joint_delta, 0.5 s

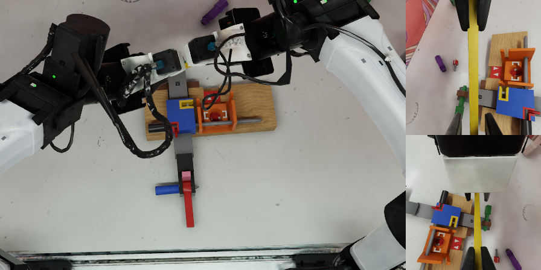R joints 25 101 93 -57 -35 -80, 335 -47 218, 10 67 -74, 91 24 34, 7. L joints -31 86 59 -15 22 45, 328 39 172, 41 -67 -62, -91 -24 -34, 22. Camera 0 0 854, 31 -5 -95, -3 -100 4

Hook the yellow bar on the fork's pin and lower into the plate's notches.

R500499500500500499493 L537421494420522523501
